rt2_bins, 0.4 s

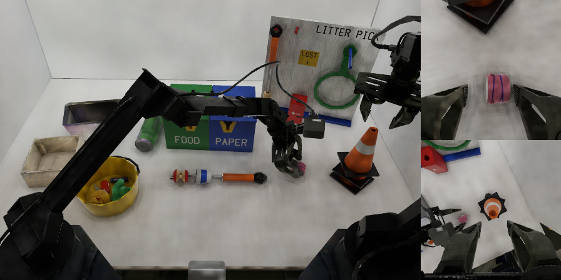R 296 -380 219, 22 -11 -97, -48 -88 -1, 47. L 332 -239 23, -11 -49 -86, -96 27 -3, 59. Camera -257 -6 697, 72 1 -70, 1 -100 0

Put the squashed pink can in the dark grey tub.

0 128 128 128 128 128 128 72 128 128 128 129 129 127 48
